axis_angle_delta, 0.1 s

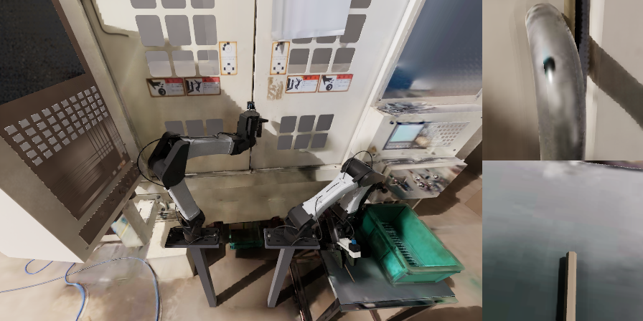R -40 -444 13, -83 -15 -54, -18 98 0, 51. L 379 -34 465, 99 -6 -11, -6 -100 0, 12. Camera -408 -1 869, 78 1 -62, 1 -100 0

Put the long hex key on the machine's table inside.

right position: 0.6 0.1 -1.1; rotation: 0.32 -0.09 0.94 1.7; gripper: 5.0
left position: 0.7 -0.1 0.6; rotation: 0.04 -1.00 -0.01 0.5; gripper: 0.0
